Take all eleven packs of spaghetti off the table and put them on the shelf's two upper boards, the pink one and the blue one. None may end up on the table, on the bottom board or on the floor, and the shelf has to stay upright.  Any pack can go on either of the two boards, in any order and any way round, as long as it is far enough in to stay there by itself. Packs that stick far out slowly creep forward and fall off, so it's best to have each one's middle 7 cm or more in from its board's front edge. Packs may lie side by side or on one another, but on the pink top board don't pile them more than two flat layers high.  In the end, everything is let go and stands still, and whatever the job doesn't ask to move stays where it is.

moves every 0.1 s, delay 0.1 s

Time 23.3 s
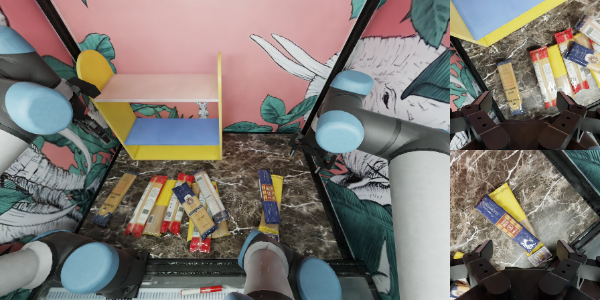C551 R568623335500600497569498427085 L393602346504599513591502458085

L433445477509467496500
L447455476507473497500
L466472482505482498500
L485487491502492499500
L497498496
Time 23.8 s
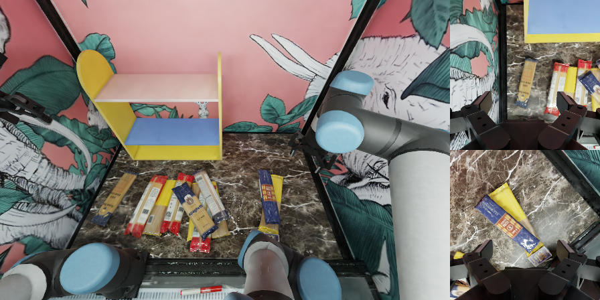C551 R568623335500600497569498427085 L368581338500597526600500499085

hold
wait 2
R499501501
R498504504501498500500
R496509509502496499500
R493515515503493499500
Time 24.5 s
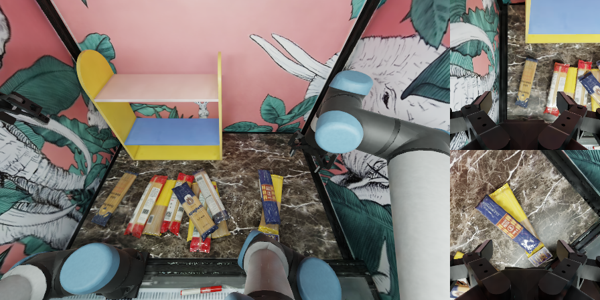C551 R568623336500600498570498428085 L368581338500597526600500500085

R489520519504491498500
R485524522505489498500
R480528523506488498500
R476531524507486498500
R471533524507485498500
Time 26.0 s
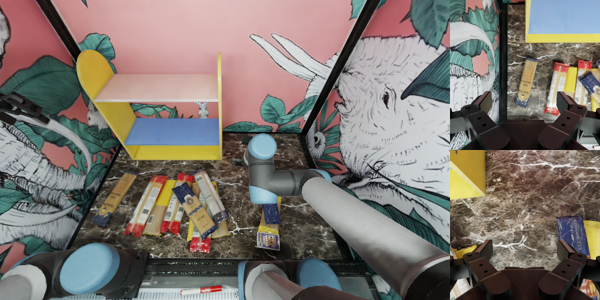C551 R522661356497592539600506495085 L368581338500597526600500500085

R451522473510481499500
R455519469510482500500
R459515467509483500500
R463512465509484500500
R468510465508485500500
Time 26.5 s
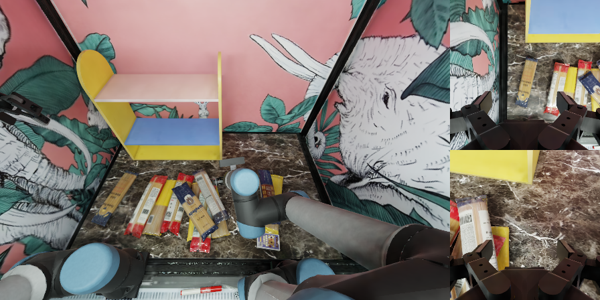C551 R501669344484584552597504524085 L368581338500597526600500500085

R473508466507486501500
R478506469506488501500
R482504472505490500500
R486503476504492500500
R491502482503494500500
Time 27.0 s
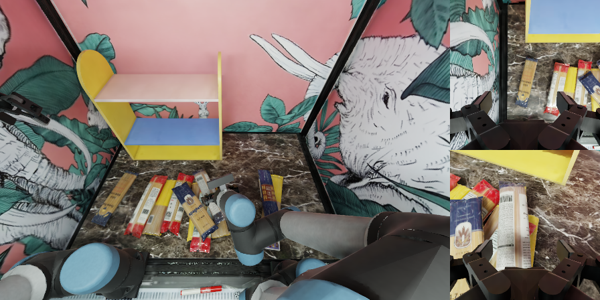C551 R489671330472577557590500543085 L368581338500597526600500500085

R495503488501496500500
R498503494
R499502496
R500502497
R500501498
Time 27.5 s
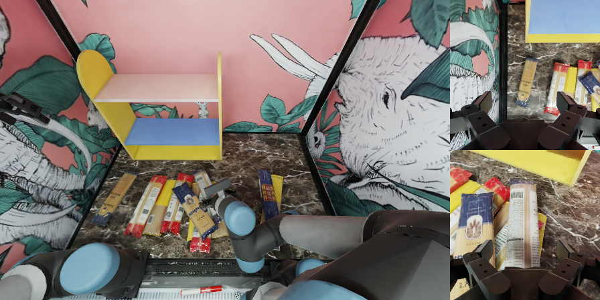C551 R488671328470577557589500546085 L368581338500597526600500500085

R500502498
R500501498
R501502499
R501501499
R501502499
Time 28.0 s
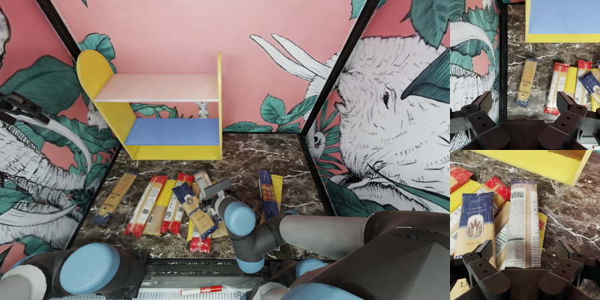C551 R488671328470577557588500547085 L368581338500597526600500500085

R500501498
R500501499
hold
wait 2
R499506502499501502493
R497511505498501504493
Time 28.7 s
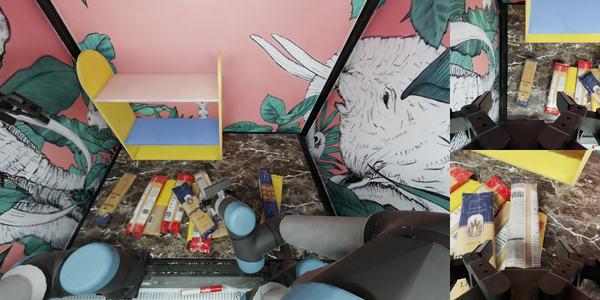C551 R488671327470577557589500547085 L368581338500597526600500500085

R496515508497501506493
R497513507497500505500
R497513508498500503500
R496513508
R495514509
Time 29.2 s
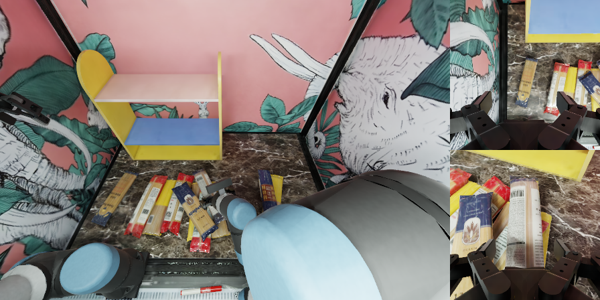C551 R486677331465577554589507546077 L368581338500597526600500500085

R495512508
R495512508
R495512508
R494513508
R494512508
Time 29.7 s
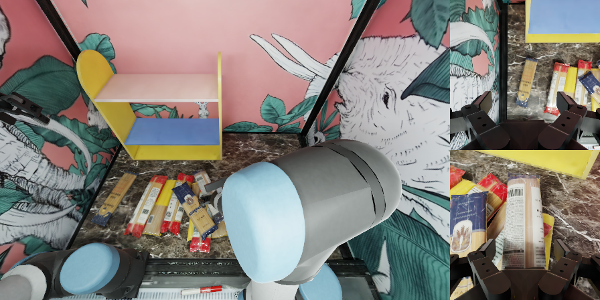C551 R484682335465577554589508546077 L368581338500597526600500500085

R495510506
R496508505
R497506504
R498505503
R499503502
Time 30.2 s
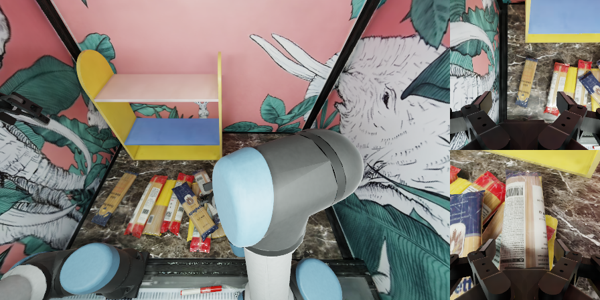C551 R482686338465577554589508546077 L368581338500597526600500500085

R499502501
R499500501500500500460
R500500500500500500460
R500499500500500500460
R500498500500500500460
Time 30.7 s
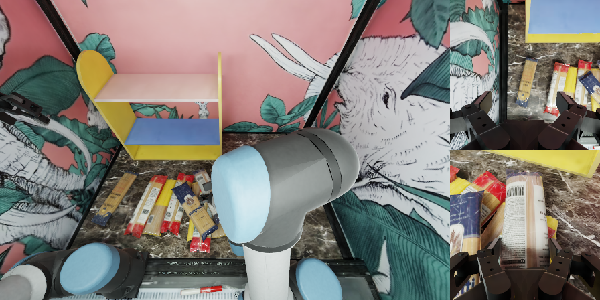C551 R482687338465577554589508546061 L368581338500597526600500500085

R500496499500500500460
R500494499500500500460
R500489500500500500460
R500486500
R499486500
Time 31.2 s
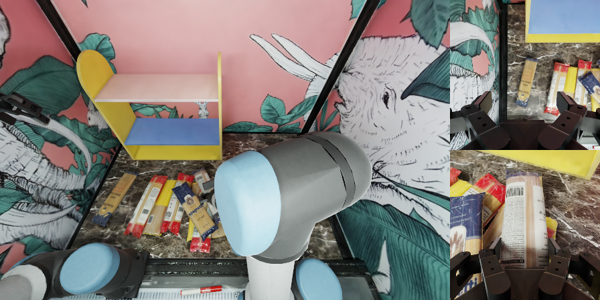C551 R482684338466577554589508546059 L368581338500597526600500500085

R499486500
R499485501
R500485501
R500491501
R500496501
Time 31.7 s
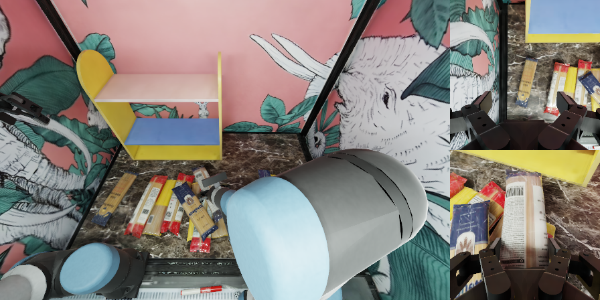C551 R482679338466577554589508546059 L368581338500597526600500500085

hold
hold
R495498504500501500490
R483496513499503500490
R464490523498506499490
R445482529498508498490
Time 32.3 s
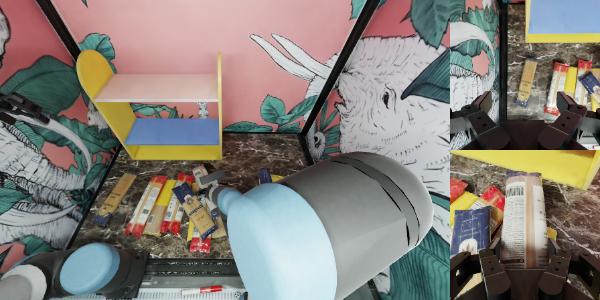C551 R478677341467577554590508544057 L368581338500597526600500500085

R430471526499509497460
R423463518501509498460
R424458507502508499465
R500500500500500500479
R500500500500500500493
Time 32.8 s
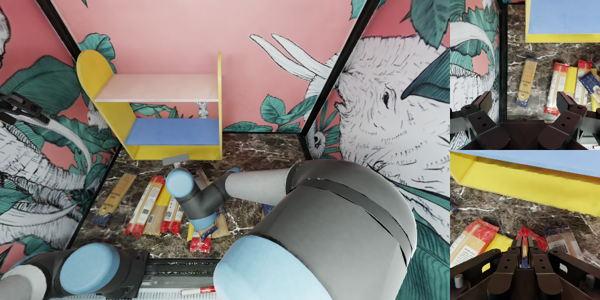C551 R449663350476577558595506532004 L368581338500597526600500500085

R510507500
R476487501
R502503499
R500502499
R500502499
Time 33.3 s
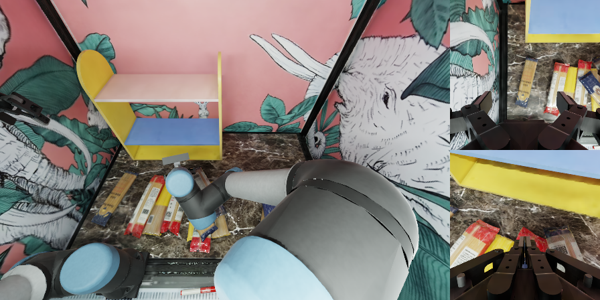C551 R450663350475577558595506532001 L368581338500597526600500500085

R500503498
R500503498
R500503499500500500540
R501503499500500500540
R501503498499500499540
R501503498499500499540
R501503498499500499540
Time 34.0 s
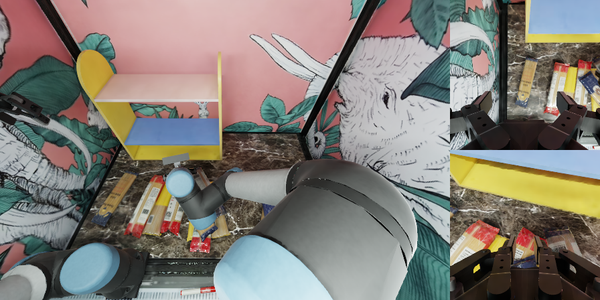C551 R450663350476578558595506532037 L368581338500597526600500500085

R500502499500500500540
R500503498500500500537
R501503498500500500525
R501503498499500499514
R501503498
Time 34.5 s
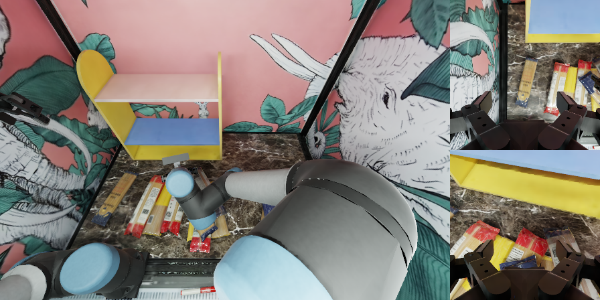C551 R450663350475577559595506532084 L368581338500597526600500500085

R501503499
R501502499
R500502499
R500502498
R500502498
R501502498
R501502499
R501502498
R501503498
R501503499
R501502499
R501503498
R501503498
R500503499
R500503499
R501503499
R501503498
R501503498
R501502498
R501502498
R509505496500499500500
R531512490500496499500
R558520480500492498500
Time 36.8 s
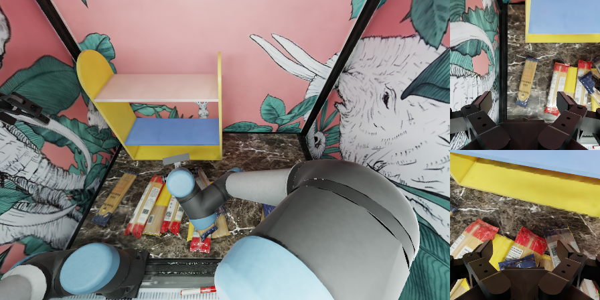C551 R454664349475577558594505534085 L368581338500597526600500500085

R575523468501488497500
R576521458503487497500
R562515456504489498500
R540509466503493498500
R518504483501497499500
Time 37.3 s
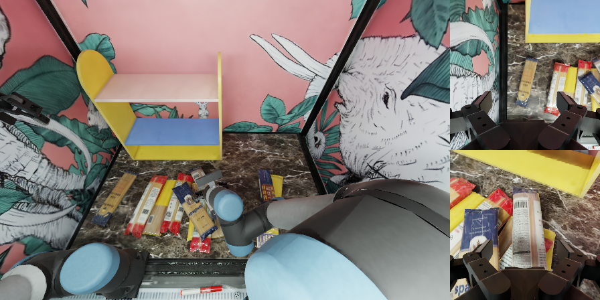C551 R483672333468576557587500549085 L368581338500597526600500500085

R505502495
R501502499
R501502498
R501502499
R501502499
R501502499
R500502498
R500502498
R500501499
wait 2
R504504499495500506491
R507506498491500513491
R507511500490501514492
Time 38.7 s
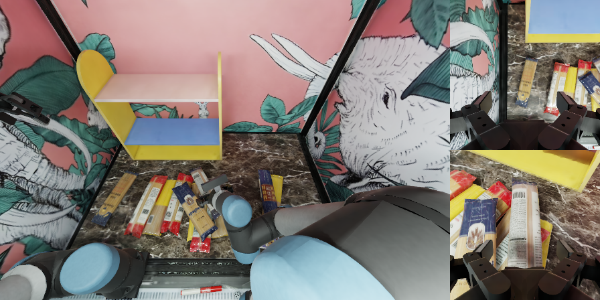C551 R485673332463576553587508549076 L368581338500597526600500500085

R503513503492501511500
R501512503495500506500
R498511504497500503500
R495512504
R493514507
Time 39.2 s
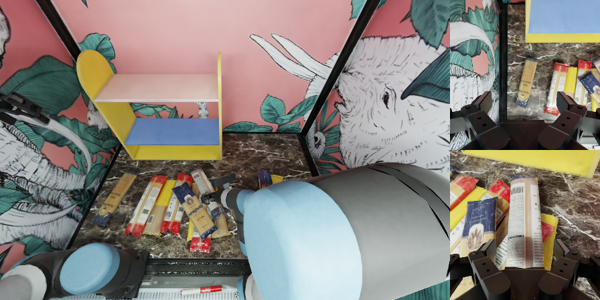C551 R485677334455576547585521548076 L368581338500597526600500500085

R494513506
R494512506
R493513506
R492513507
R493512507
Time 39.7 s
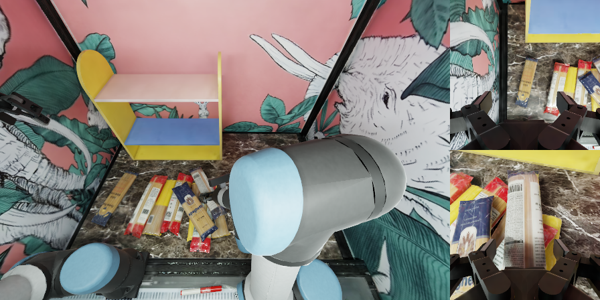C551 R482683337455576547585521548076 L368581338500597526600500500085

R494509505
R495508504
R496506503
R497506503
R498504501
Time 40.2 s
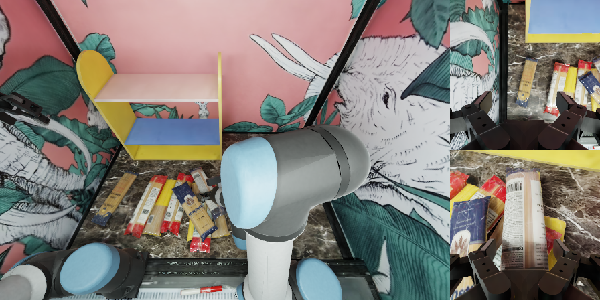C551 R480686339455576547585521548076 L368581338500597526600500500085

R498503501
R499501500500500500460
R499500500500500500460
R500499499500500500460
R500499499500500500460
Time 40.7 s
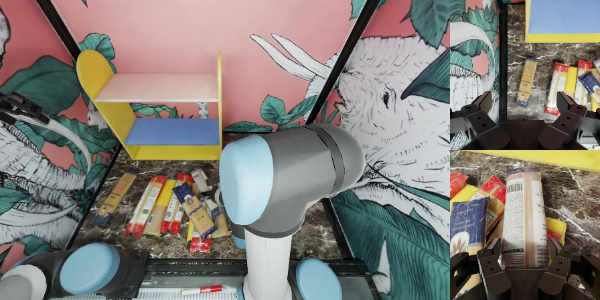C551 R480687340455576547585521548061 L368581338500597526600500500085

R500497499500500500460
R500495499500500500460
R500490499500500500460
R500486499
R500487499
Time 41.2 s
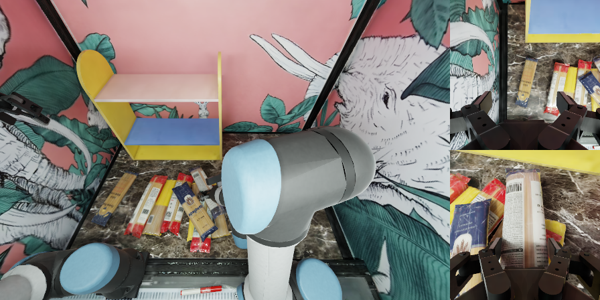C551 R480684340455576547585521548060 L368581338500597526600500500085

R500487499
R500486499
R499486500
R499492500
R499497501
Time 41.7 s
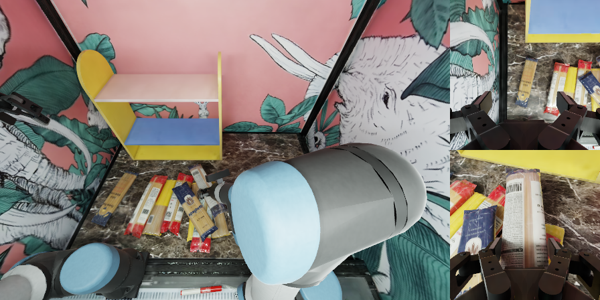C551 R480679339455576547585521548059 L368581338500597526600500500085

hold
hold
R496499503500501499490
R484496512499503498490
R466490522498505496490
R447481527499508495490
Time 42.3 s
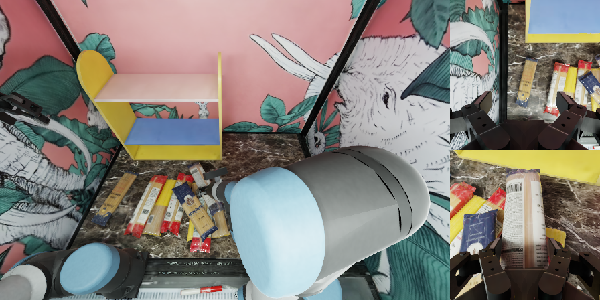C551 R475677343458577548587519545059 L368581338500597526600500500085

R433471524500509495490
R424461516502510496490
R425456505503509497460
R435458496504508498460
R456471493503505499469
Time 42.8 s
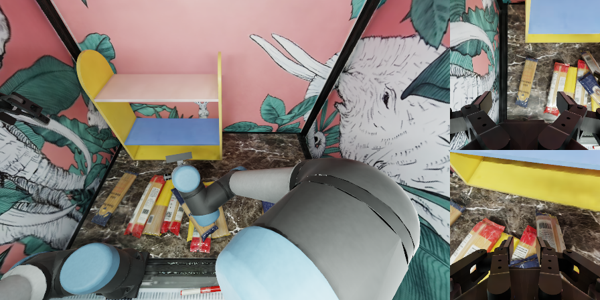C551 R443660350470578555594513532017 L368581338500597526600500500085

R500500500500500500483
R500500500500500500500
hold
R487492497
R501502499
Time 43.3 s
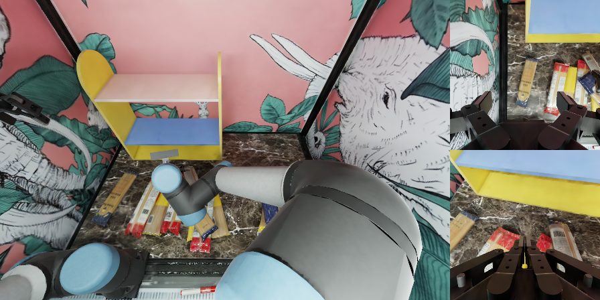C551 R439657349471577557594513531001 L368581338500597526600500500085

R500502499
R500502499
R506504500498500501540
R511506500497500502540
R516507500496500503540
R515507499496500503540
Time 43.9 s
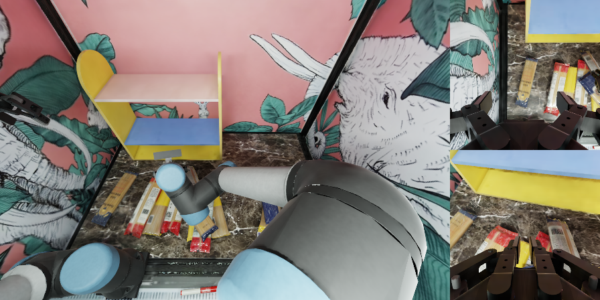C551 R442658349470578555594515530025 L368581338500597526600500500085

R516506500496501503540
R515507500496501503540
R516508500496501503537
R516509499496500503525
R516508499496500502513
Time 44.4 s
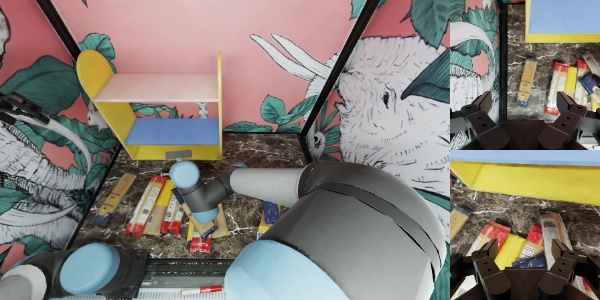C551 R448661349467580550594521528077 L368581338500597526600500500085

R515508500497500502500
R514508500497500503500
R514510500496500503500
R514510499495500503500
R514510499496501503500
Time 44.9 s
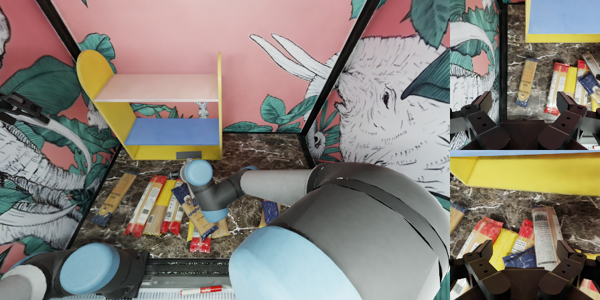C551 R455665349463581545592527527085 L368581338500597526600500500085

R510507499498501502500
R509506500498500502500
R508507500497500501500
R510509499497500502500
R509508499497501502500
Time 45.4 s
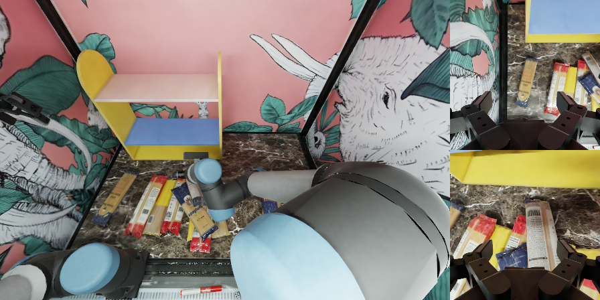C551 R459668349460581542592531525085 L368581338500597526600500500085

R509508499497500502500
R508508499497500501500
R506507499
R505506499498500501500
R505506499
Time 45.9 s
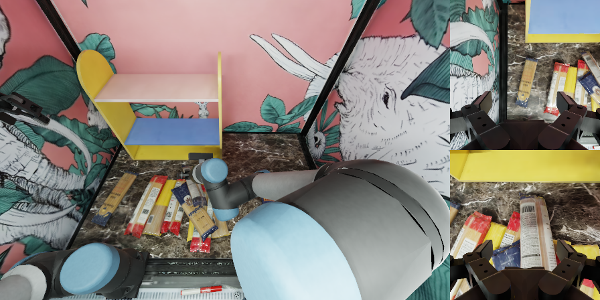C551 R462670349459582540591534524085 L368581338500597526600500500085

R506506499
R505506499498501500500
R505506499
R504506499498500501500
R504505499
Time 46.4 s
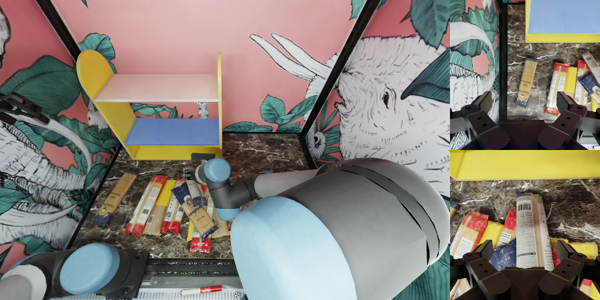C551 R463672349458582538591536523085 L368581338500597526600500500085

R503504499
R503504499499501500500
R503504499
R503504499498500501500
R504505499
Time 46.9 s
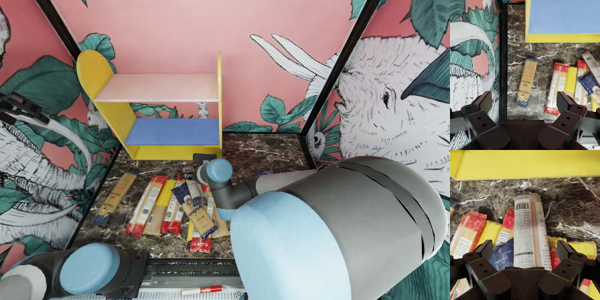C551 R464673349457582538590537523085 L368581338500597526600500500085

R504505499
R503505499
R503504499
R503504499499501500500
R503504499
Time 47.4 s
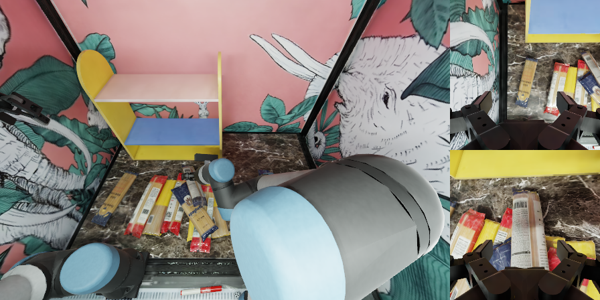C551 R466674349456582537590538523085 L368581338500597526600500500085

R503504499499500501500
R503503499
R502503499
R501502499
R501502499
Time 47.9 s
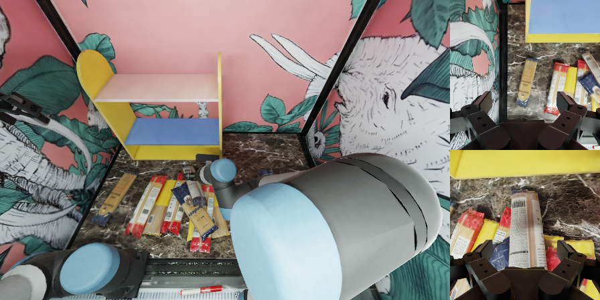C551 R466675349455582536589539522085 L368581338500597526600500500085

R501502499
R501502499
R501502499
R501501499
R501501499
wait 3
R499506501500501501491
R497512503500501503491
R495516504501500504492
R497511502500500503500
R496510503
R495511504
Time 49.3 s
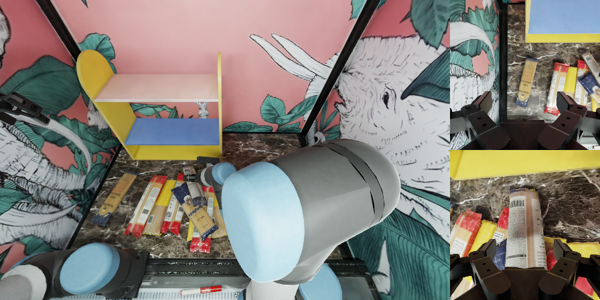C551 R465679350453580537588542522076 L368581338500597526600500500085

R492515506501500501500
R494510504
R494509504
R493509505
R491513506
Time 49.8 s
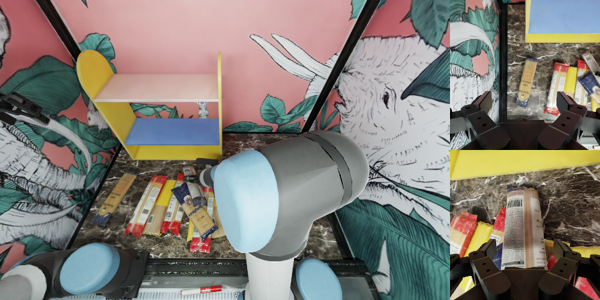C551 R463684352452579537588543522076 L368581338500597526600500500085

R493509505
R494506503
R495505503
R494506503
R495505503
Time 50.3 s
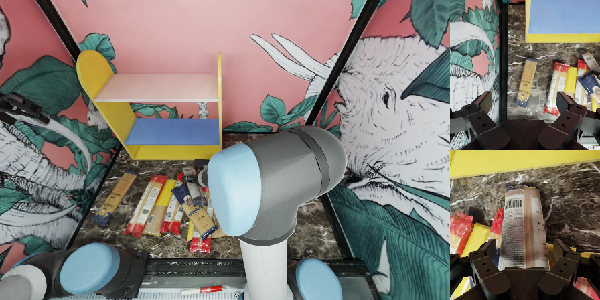C551 R460688354452579537588543522076 L368581338500597526600500500085

R496502502
R497501501
R498501501500499500460
R498501501500499500460
R498500500500500500460
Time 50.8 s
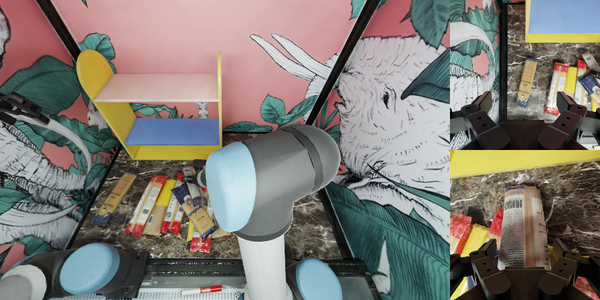C551 R460689355452579537588543522069 L368581338500597526600500500085

R499500500500500500460
R499500500500500500460
R499500500500499500460
R499500500500500500460
hold
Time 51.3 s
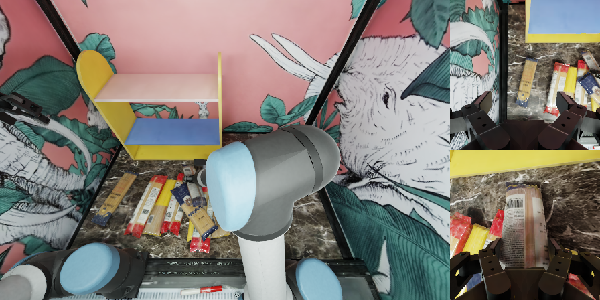C551 R460689355452579537588543522059 L368581338500597526600500500085

hold
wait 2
R499497500
R499494500
R499488500
R499484500
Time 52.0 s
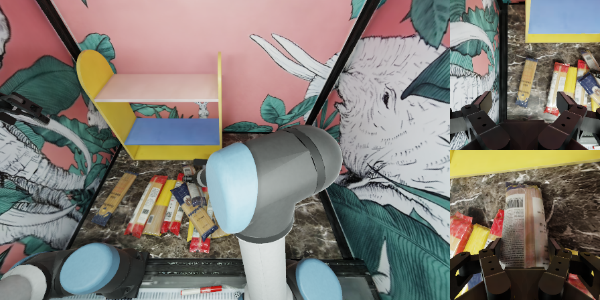C551 R460688355452580537588542522059 L368581338500597526600500500085

R499483501
R499483501
R499482501
R499481501
R499486502
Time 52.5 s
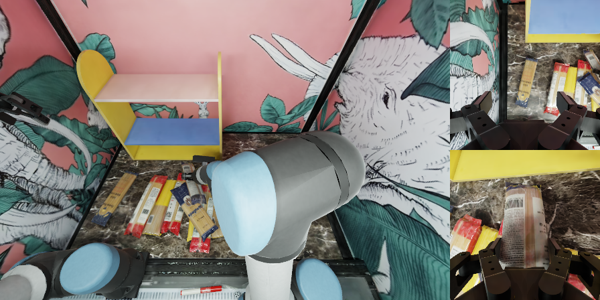C551 R460682354452580537588542522059 L368581338500597526600500500085

R499492502
R499496501
R499497501
R499497501
R499497501
R499497501
R499497501
R499498501
hold
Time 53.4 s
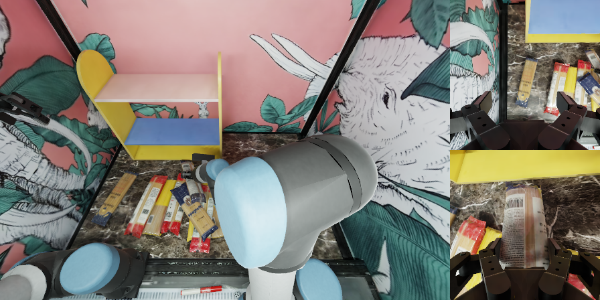C551 R459679355452579537588543522059 L368581338500597526600500500085

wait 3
R497494501502502498490
R495489502504504495490
R492485502506505493490
R493486502506505493490
R495491501504503495490
R495491501504504495490
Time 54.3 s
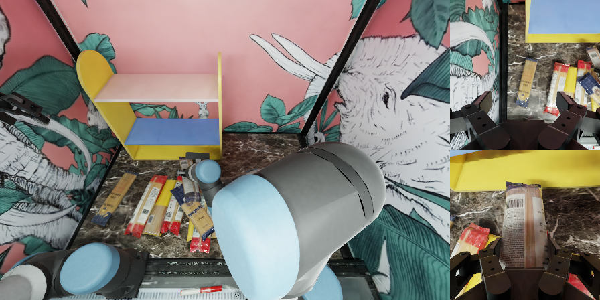C551 R456674356462580546592533519059 L368581338500597526600500500085

R494490501505504494490
R492485502506506493490
R493486502506505493490
R496491501504504496490
R496491502505504495490
